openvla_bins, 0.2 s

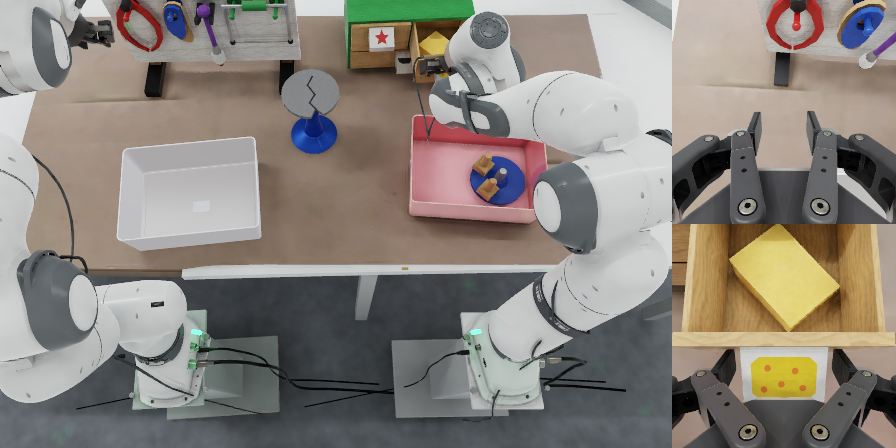R 276 -381 1212, 0 -10 99, 100 -5 0, 88. L -490 -370 986, -3 -13 99, 100 -8 2, 44. Camera 1110, -1 -38 -92

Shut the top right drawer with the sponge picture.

127 113 134 128 128 128 254 128 128 128 128 128 128 127
